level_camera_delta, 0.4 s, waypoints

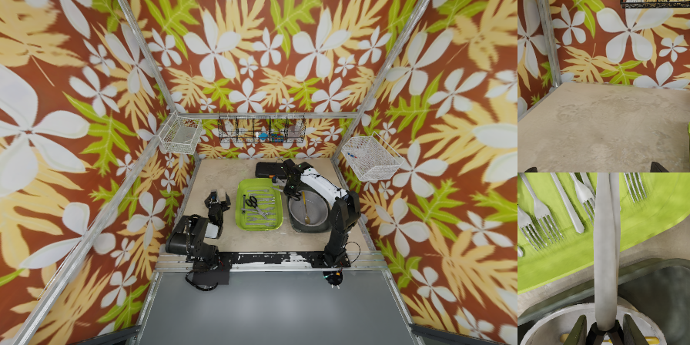R 170 752 455, -10 99 10, 37 -5 93, 30. L -254 782 456, -20 18 96, 98 1 20, 93. Camera 893, 0 78 63, 100 0 0

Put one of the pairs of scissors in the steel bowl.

R589499467494582498470 L500500500
